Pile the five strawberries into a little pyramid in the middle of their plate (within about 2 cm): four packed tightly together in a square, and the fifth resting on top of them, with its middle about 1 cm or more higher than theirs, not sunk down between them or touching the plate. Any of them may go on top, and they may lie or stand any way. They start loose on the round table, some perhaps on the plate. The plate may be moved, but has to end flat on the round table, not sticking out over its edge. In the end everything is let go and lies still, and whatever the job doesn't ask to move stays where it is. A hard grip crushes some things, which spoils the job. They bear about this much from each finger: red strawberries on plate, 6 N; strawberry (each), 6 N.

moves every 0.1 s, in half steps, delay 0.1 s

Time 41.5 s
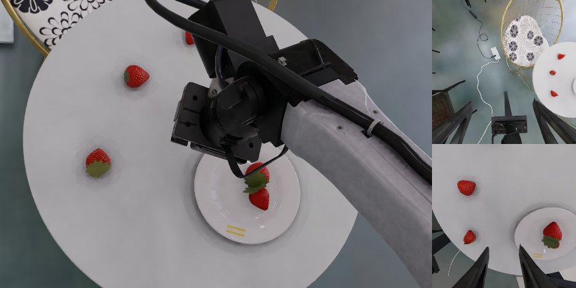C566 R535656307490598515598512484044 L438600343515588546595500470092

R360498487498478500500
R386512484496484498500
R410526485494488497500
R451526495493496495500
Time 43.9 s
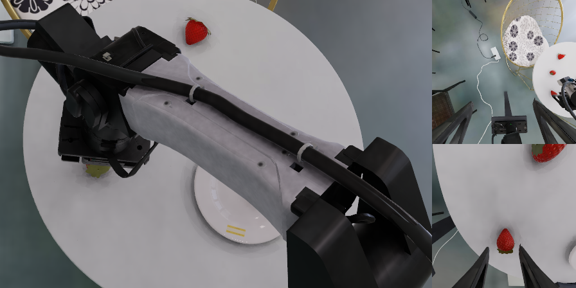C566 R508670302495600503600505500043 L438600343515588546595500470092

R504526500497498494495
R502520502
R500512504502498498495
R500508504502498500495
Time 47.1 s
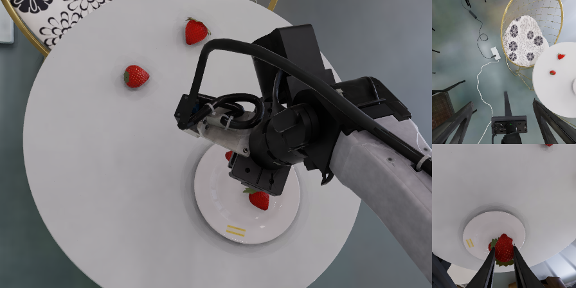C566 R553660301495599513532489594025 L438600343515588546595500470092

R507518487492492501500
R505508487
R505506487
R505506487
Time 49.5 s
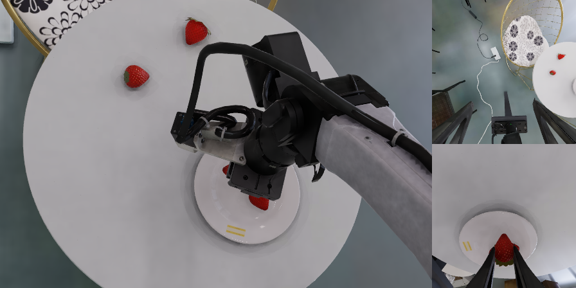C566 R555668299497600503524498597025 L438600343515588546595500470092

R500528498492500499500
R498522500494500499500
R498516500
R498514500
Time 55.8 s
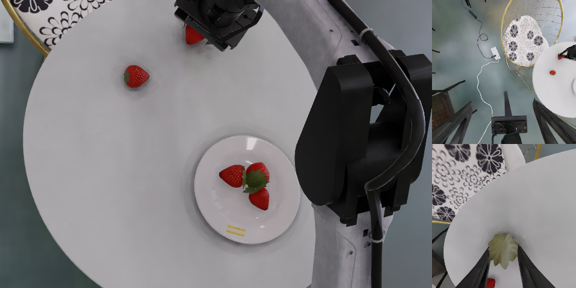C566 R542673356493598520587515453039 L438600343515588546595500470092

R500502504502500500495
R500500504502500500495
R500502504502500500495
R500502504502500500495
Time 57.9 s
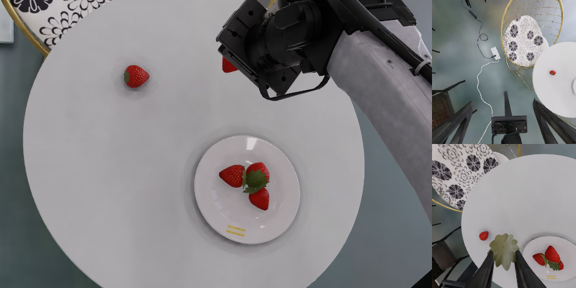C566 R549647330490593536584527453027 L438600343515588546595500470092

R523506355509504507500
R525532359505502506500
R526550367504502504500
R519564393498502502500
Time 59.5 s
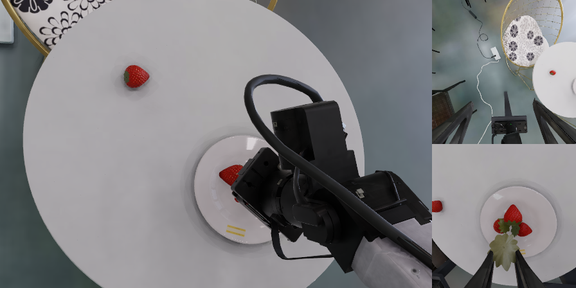C566 R557662293491594533581526448027 L438600343515588546595500470092

hold
hold
hold
hold
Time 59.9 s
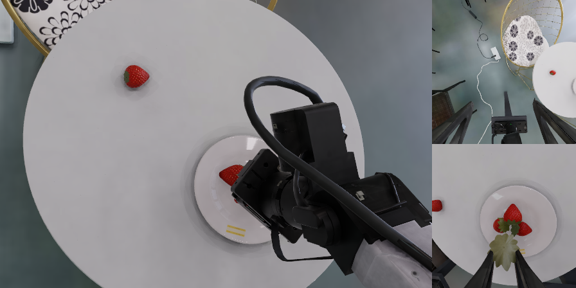C566 R557662293491594533582526448027 L438600343515588546595500470092

hold
R502512498496498498500
R502524498492498497500
R504536498487498495500
R504544500483496494500
R502540500485496494500
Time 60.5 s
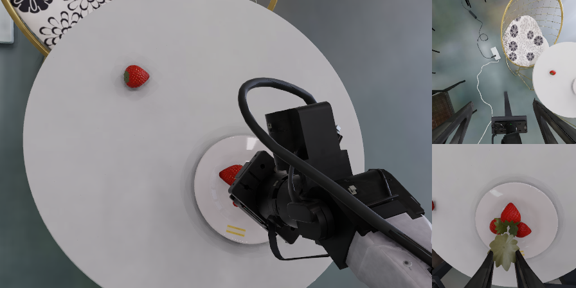C566 R557666292492595529582523447027 L438600343515588546595500470092

R502536502487496495500
R502526504492496497500
R502520504494496497500
R500512504
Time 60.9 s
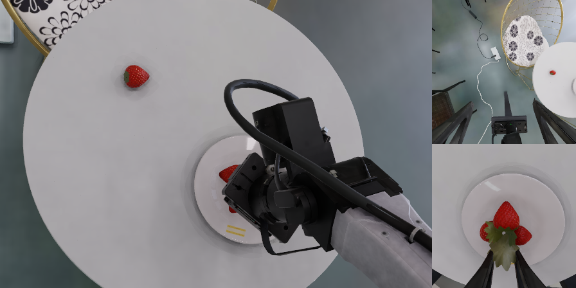C566 R558671292494597522582517446027 L438600343515588546595500470092

R501506506
R501504506
R501504506
R501504506
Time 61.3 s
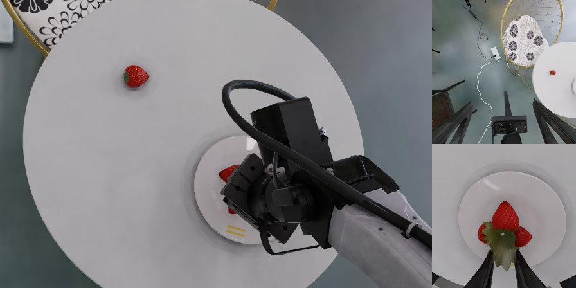C566 R558672291495598521583516446027 L438600343515588546595500470092

R501502506
R500500504
R501498506
R501498506
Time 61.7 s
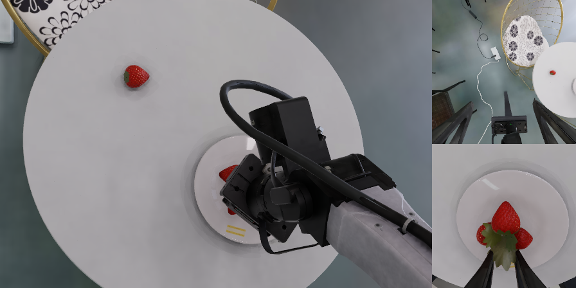C566 R558672291495598520584515447027 L438600343515588546595500470092

R498498504
R498498504
R498498504
R498498504
R498496502
R498496504
R500496504
R500496504
R498496502
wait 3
R500498500500502500509
R500498500500502500509
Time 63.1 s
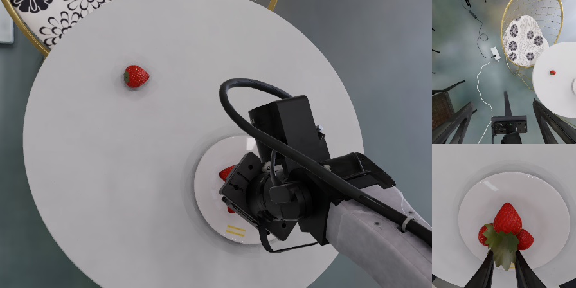C566 R557672292495598520584515448030 L438600343515588546595500470092

hold
hold
hold
hold
R500490502504500502500
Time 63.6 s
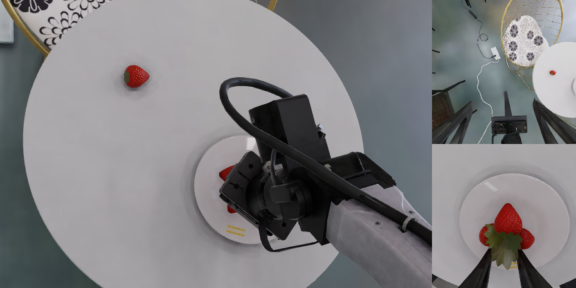C566 R557672292495598521584516448036 L438600343515588546595500470092

R500478504508500503500
R499468506513500505500
R498466504515500505500
R498464502515500505500
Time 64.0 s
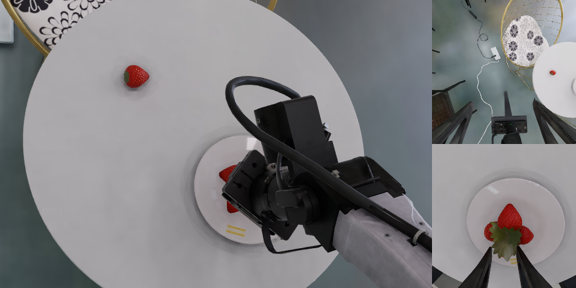C566 R557669293493597525583519448036 L438600343515588546595500470092

R498462500515500505500
R493452511513506509500
R484442524511512511500
R462428556506526515509
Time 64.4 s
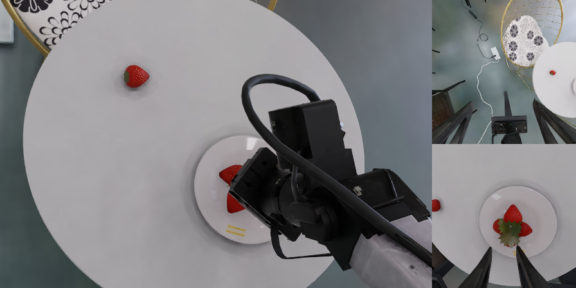C566 R557663293491594532582525449036 L438600343515588546595500470092

R444420580498540520509
R422436599488552523500
R414456603480560524500
R404488605474566523500
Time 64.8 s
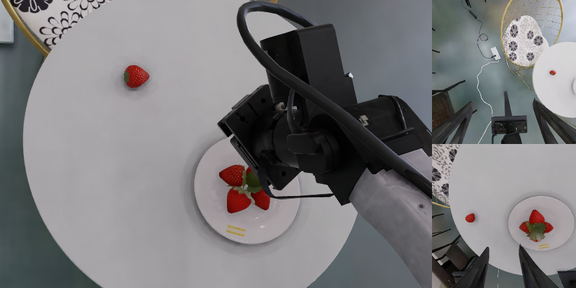C566 R548648309490593534568532434044 L438600343515588546595500470092

R400508605474570521500
R395540595472570517500
R395560587471572513500
R414578563473562509500
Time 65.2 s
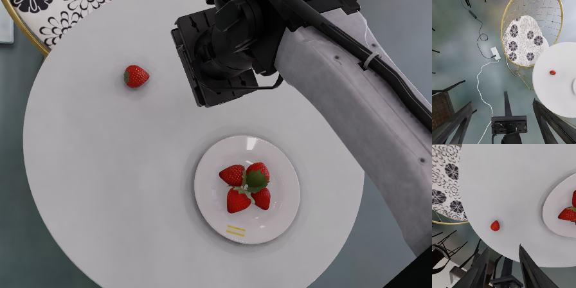C566 R533649328492597524540526412044 L438600343515588546595500470092

R432588543476552504500
R462572518480534502500
R476558504486518501500
R487534493490508501500
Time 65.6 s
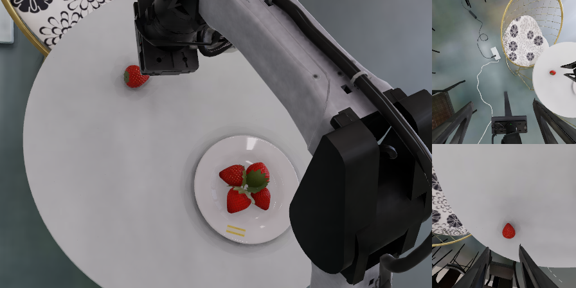C566 R524660336496599516517516403044 L438600343515588546595500470092

R489522493492502503500
R487518493494500503500
R489518491494500501500
R491520491494498501500
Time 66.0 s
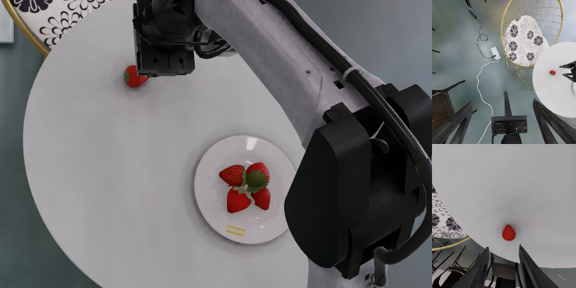C566 R524661336496599515514515402044 L438600343515588546595500470092

R489520491494498501500
R491518491494498501500
R493512493
R496504496
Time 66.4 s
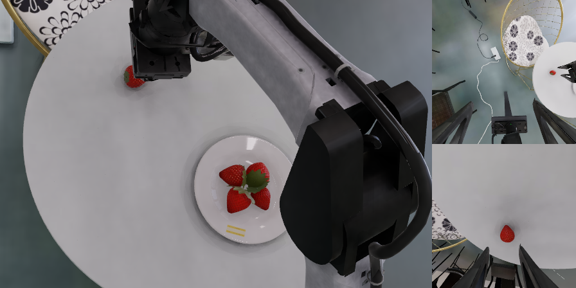C566 R523664335496599513514513402044 L438600343515588546595500470092

hold
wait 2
R496512500500490498500
R492524499498478496500
R490540497495472494500
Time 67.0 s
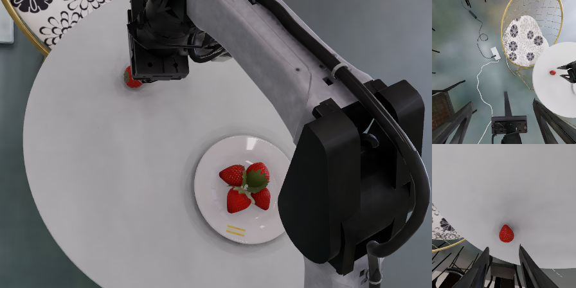C566 R522665335496599511515512402044 L438600343515588546595500470092

R490548497495470494500
R492540501498476496495
R496532502498484498495
R500522502498490498495
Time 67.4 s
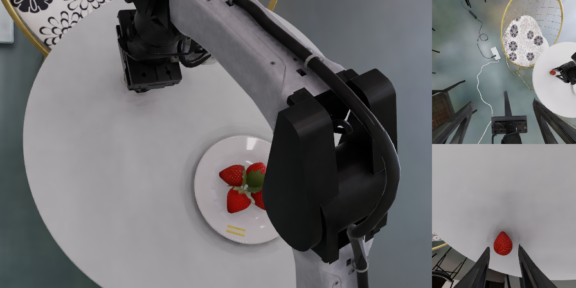C566 R521672334497600508526508404041 L438600343515588546595500470092

R500518502498492498500
R500510504500494500495
R498502504502494502495
R499498506502494502495
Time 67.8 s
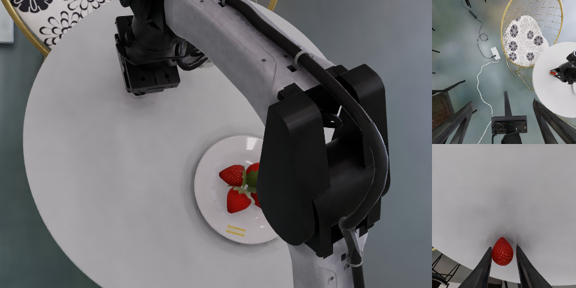C566 R521675333498600505527506404036 L438600343515588546595500470092

R500500504502494500495
R500500504502494500495
R500500504502496500495
hold
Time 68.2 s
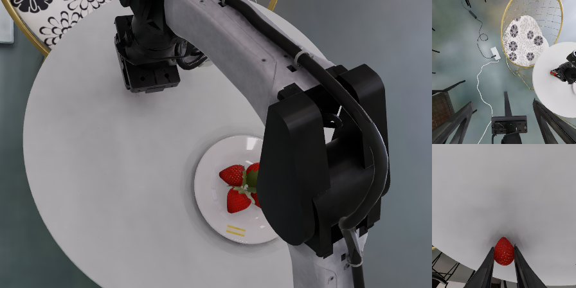C566 R520675334498600506529506405027 L438600343515588546595500470092

hold
hold
hold
hold
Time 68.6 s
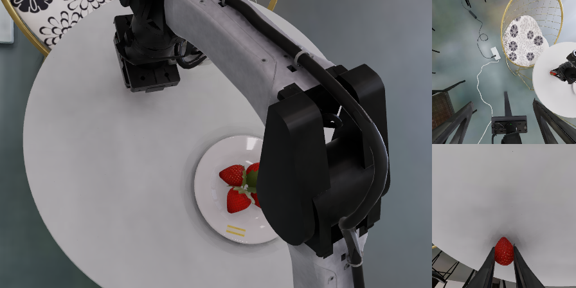C566 R520674334497600506530507405025 L438600343515588546595500470092

R502482504504500502500
R500466504506500503500
R500446504511500505500
R501428506513502507500
R516406498517502508500
R533396489517504508500
R570394460515506506500
R599402443513508505500
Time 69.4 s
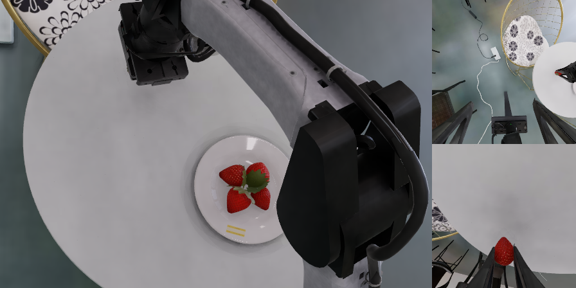C566 R521663333494599513530514406025 L438600343515588546595500470092

R617420429513510505500
R616434421513510505500
R613460406510508503500
R608478398508508501500
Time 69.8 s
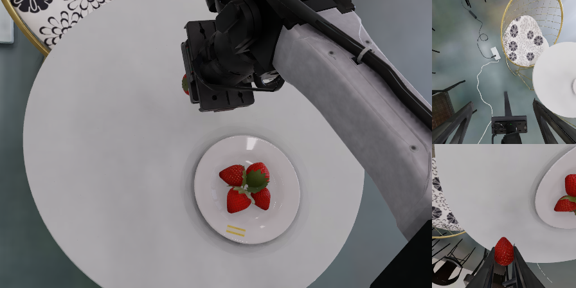C566 R539651322492598520524522405025 L438600343515588546595500470092

R601504389506508499500
R595522388504508500500
R574544404496506498500
R554558424490504497500
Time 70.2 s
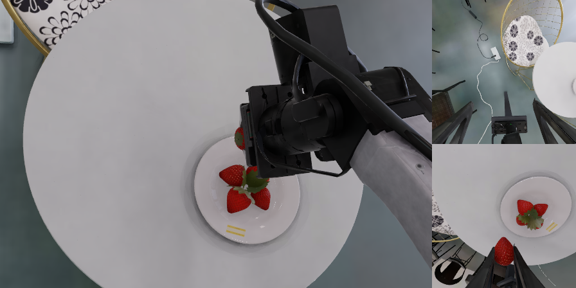C566 R556652304494597524519525405025 L438600343515588546595500470092

R529556455486502497500
R515546472486502497500
R507526487492500499500
R506522485492500501500
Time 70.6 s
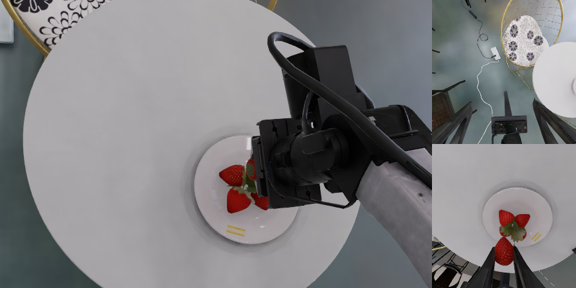C566 R560658299496598520519520404025 L438600343515588546595500470092

R506514485
R506512485
R506512485
R506512485
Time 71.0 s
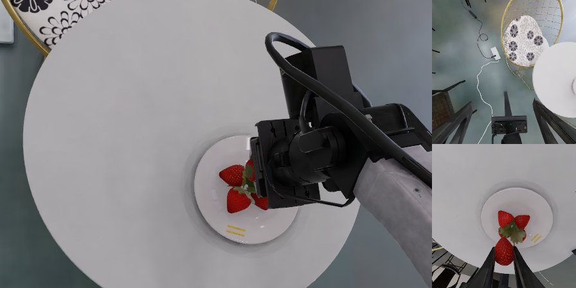C566 R561660298496598518519519404025 L438600343515588546595500470092

R505508489
R501502494
hold
hold
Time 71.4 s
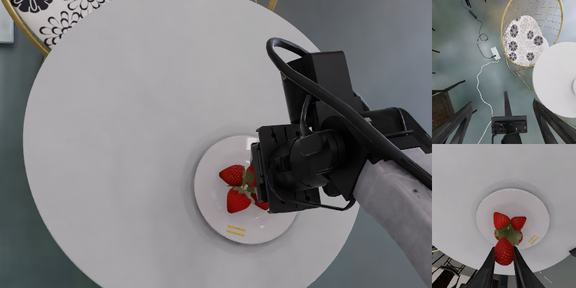C566 R561661297496599516519517403025 L438600343515588546595500470092

hold
R502508500498502498500
R504516500494502497500
R506526497489502495500
R508532499487502495500
R506530501489502495500
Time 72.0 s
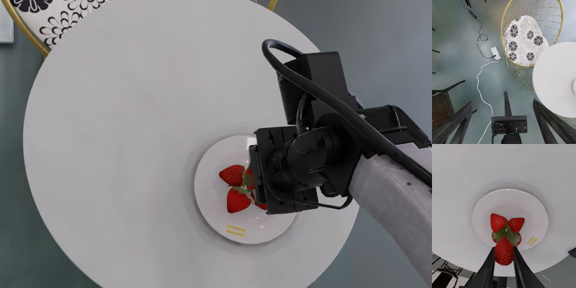C566 R561663296496599513519513403025 L438600343515588546595500470092

R504528502492500497500
R502522502494500497500
R504518500494500497500
R504512500
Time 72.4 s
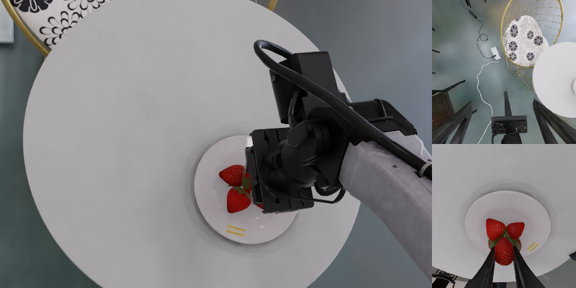C566 R562667296497600509518509402025 L438600343515588546595500470092

R502508502
R502504502
R502504502
R502504504
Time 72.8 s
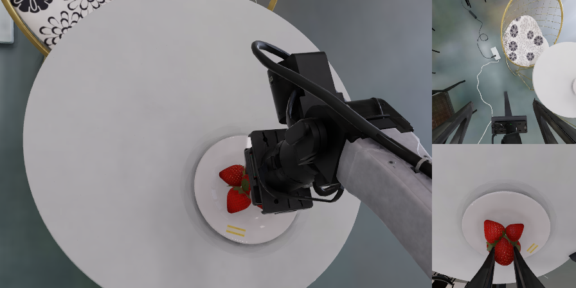C566 R562668296498600507518507402025 L438600343515588546595500470092

R502502504
hold
R502498504
R502498504
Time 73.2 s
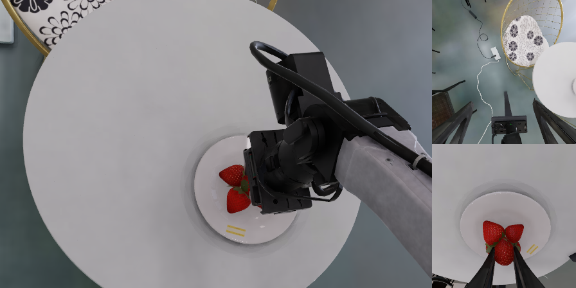C566 R562669296498600506518506402025 L438600343515588546595500470092

R500498504
R500498504
R500498504
hold
R498498502
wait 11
R498498502502500500510
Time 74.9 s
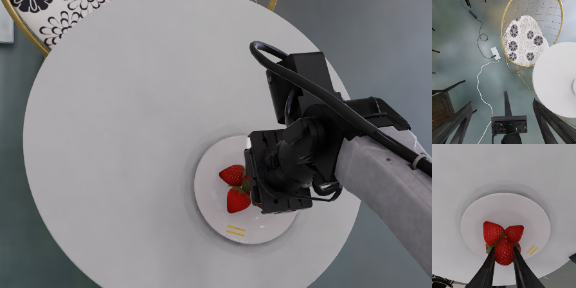C566 R562669296499600506518506402025 L438600343515588546595500470092

R500498502502500500510
R500498500500500500505
hold
hold
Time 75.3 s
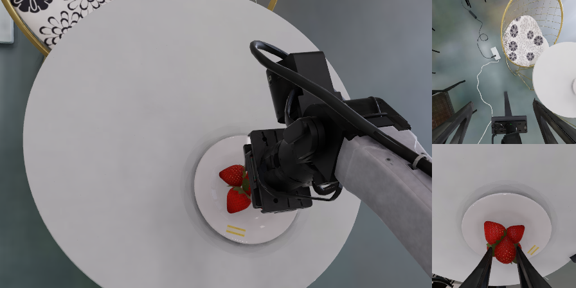C566 R562668296499600507518507402035 L438600343515588546595500470092

hold
R500488502504500502500
R500476504510500503500
R498466504514500503500
R498460502514500503500
R500460498514500503500
R502456498515500505500
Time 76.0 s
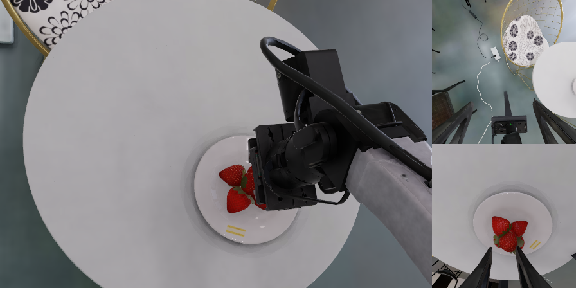C566 R562663298497599515518515403035 L438600343515588546595500470092

R503442492517500504500
R503432486517500504500
R505422471510500503540
R510418459502500502540
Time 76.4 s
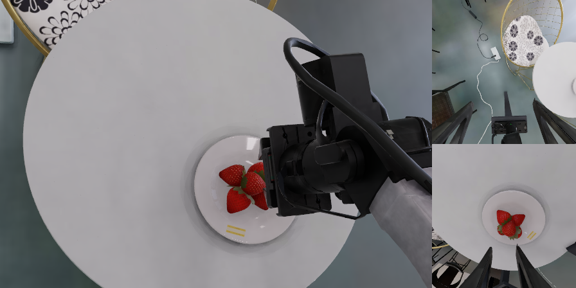C566 R562654296496597522518523404046 L438600343515588546595500470092

R508438461498500500534
R505460473496500500517
R502482484496500500507
R501494492
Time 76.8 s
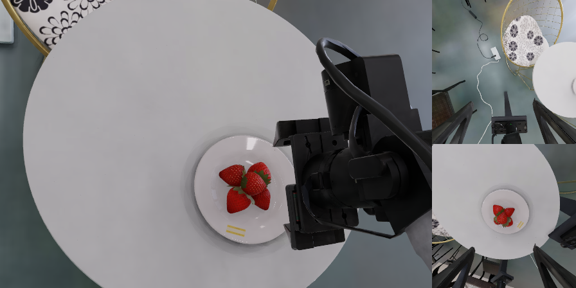C566 R564644290496598521518521404091 L438600343515588546595500470092

R500496496
R500498496
R500498496
R500498496
R500498496
hold
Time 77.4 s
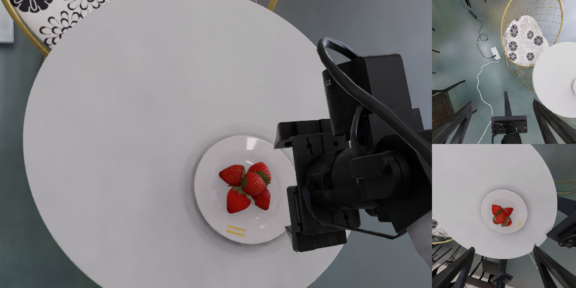C566 R564644289496598520518520404091 L438600343515588546595500470092

hold
hold
hold
hold
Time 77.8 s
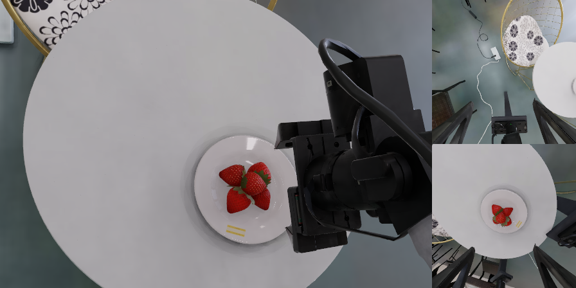C566 R564644289496598520518521404091 L438600343515588546595500470092

hold
hold
hold
hold
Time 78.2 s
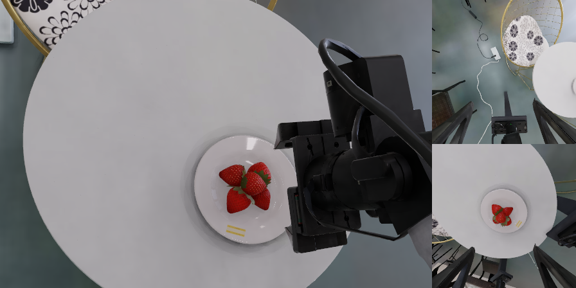C566 R564644289496598520518521404091 L438600343515588546595500470092

hold
hold
hold
hold
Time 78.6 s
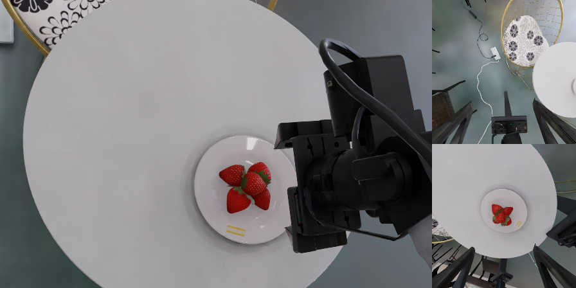C566 R564644289495598520518521404091 L438600343515588546595500470092

hold
hold
hold
hold
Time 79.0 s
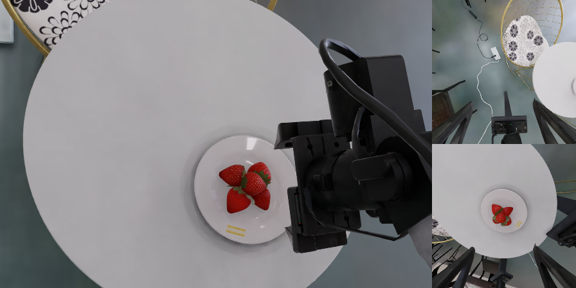C566 R564644289495598520518521404091 L438600343515588546595500470092

done
